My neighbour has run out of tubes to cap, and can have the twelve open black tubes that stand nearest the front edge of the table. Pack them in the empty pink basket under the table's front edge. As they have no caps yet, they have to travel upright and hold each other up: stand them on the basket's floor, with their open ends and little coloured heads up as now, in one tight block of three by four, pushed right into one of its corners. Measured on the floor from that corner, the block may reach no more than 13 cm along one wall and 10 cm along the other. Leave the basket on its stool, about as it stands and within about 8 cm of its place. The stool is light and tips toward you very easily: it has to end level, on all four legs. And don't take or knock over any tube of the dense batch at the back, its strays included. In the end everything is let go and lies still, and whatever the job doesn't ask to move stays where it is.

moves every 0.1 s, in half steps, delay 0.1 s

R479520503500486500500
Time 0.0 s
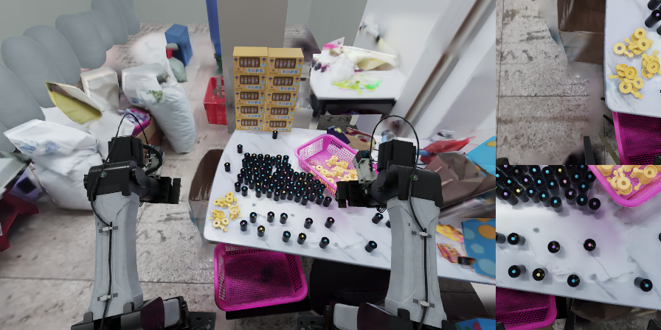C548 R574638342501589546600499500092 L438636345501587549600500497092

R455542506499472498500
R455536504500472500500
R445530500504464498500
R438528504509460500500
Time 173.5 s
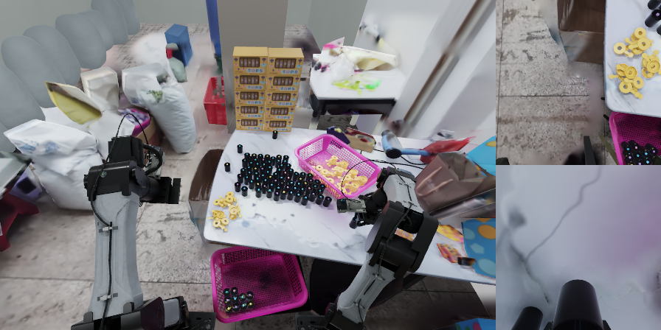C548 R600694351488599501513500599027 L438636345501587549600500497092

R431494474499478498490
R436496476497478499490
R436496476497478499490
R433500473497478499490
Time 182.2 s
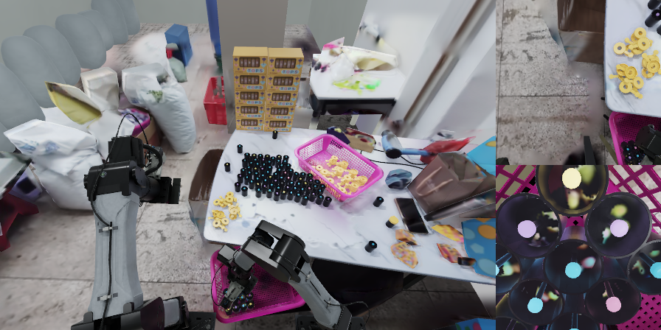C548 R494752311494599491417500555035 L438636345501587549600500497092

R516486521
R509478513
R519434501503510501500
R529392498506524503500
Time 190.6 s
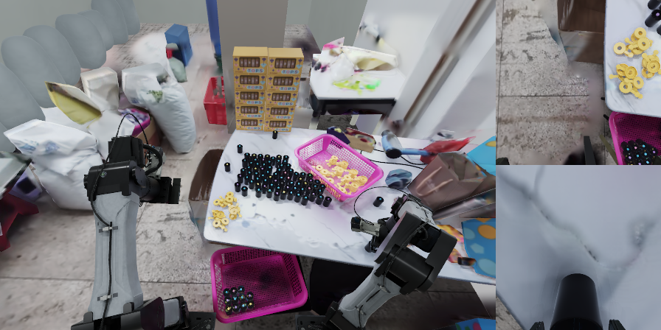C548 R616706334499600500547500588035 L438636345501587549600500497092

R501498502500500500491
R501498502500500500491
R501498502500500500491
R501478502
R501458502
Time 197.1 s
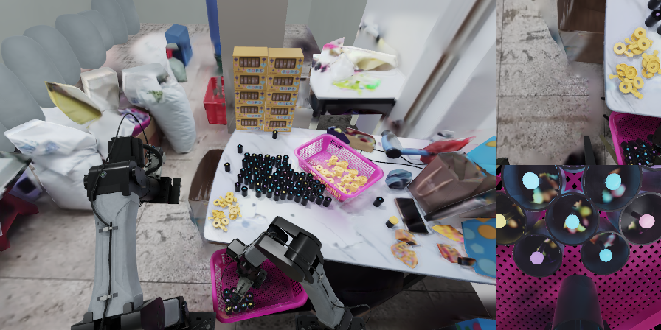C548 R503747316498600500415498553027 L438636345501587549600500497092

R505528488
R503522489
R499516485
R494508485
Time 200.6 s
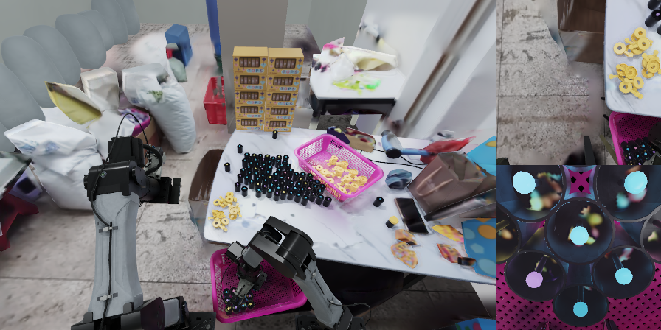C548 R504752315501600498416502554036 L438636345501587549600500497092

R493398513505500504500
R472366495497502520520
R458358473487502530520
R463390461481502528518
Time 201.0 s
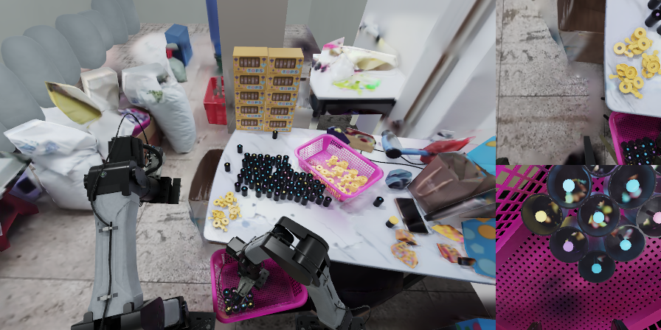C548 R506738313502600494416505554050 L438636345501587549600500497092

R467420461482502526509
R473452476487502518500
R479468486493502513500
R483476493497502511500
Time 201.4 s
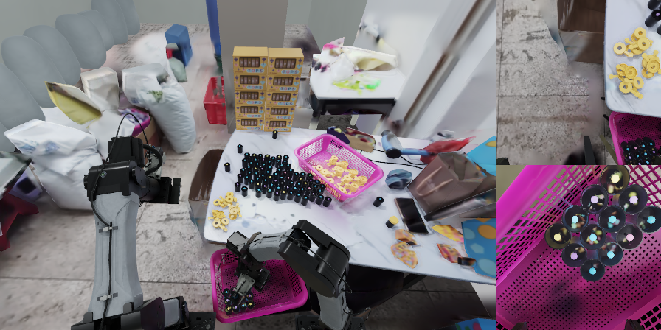C548 R503728309494599486416503554063 L438636345501587549600500497092

R483476498500502509500
R486478499500502509500
R486478499500502509500
R487480501502502508500
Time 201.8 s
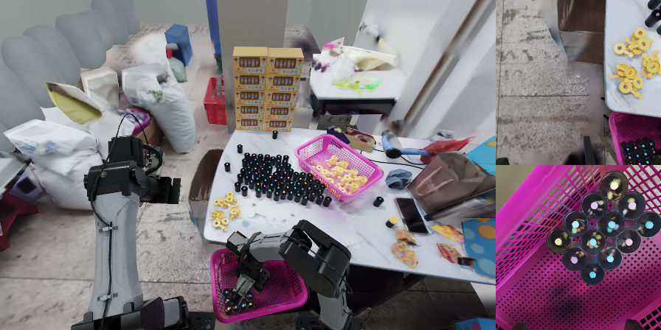C548 R502727308492599485416502554063 L438636345501587549600500497092

R493488499
R497496499
hold
hold
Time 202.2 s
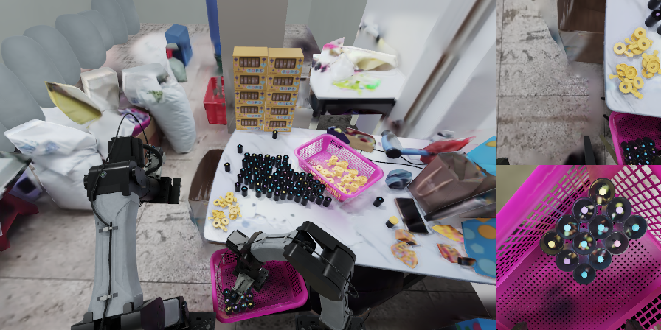C548 R501725308489598486416499554063 L438636345501587549600500497092

hold
hold
hold
hold
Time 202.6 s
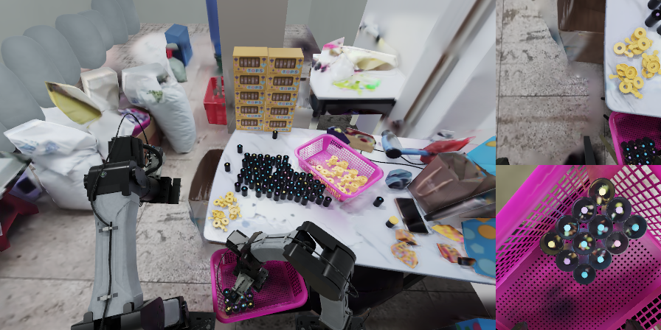C548 R501725308489598486416499555063 L438636345501587549600500497092

hold
hold
hold
hold
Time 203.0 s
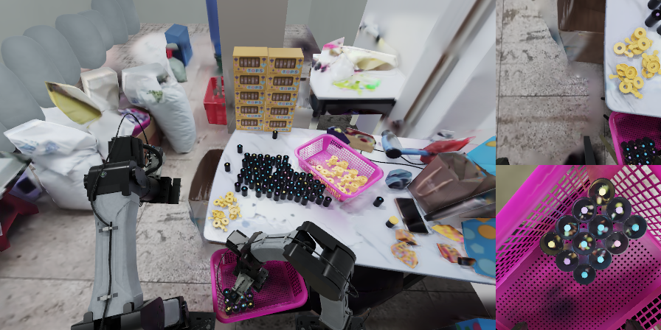C548 R501725308489598486416499555063 L438636345501587549600500497092

hold
hold
hold
hold
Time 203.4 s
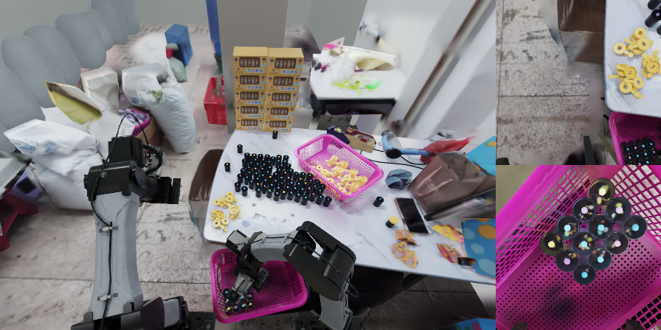C548 R501725308489598486416499555063 L438636345501587549600500497092

done
